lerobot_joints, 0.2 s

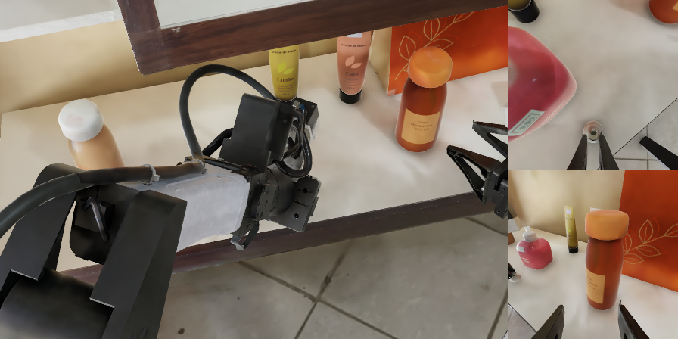R joints -49 106 23 55 -76 -27, 311 -287 89, 87 48 -11, 48 -88 0, 47. L joints -34 102 52 -6 6 4, 332 -67 33, 41 -40 -82, -65 -76 4, 9. Camera -114 33 759, 56 -7 -82, -22 -97 -7
{"right_j1.pos": -49.1, "right_j2.pos": 106.1, "right_j3.pos": 23.4, "right_j4.pos": 54.5, "right_j5.pos": -75.5, "right_j6.pos": -26.5, "right_grip.pos": 51, "left_j1.pos": -34.5, "left_j2.pos": 101.6, "left_j3.pos": 51.5, "left_j4.pos": -5.8, "left_j5.pos": 6.1, "left_j6.pos": 4.0, "left_grip.pos": 10}

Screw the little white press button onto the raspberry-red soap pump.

{"right_j1.pos": -46.0, "right_j2.pos": 97.8, "right_j3.pos": 20.6, "right_j4.pos": 57.3, "right_j5.pos": -80.5, "right_j6.pos": -17.0, "right_grip.pos": 50, "left_j1.pos": -27.6, "left_j2.pos": 92.7, "left_j3.pos": 48.5, "left_j4.pos": -12.8, "left_j5.pos": 19.0, "left_j6.pos": 5.4, "left_grip.pos": 0}
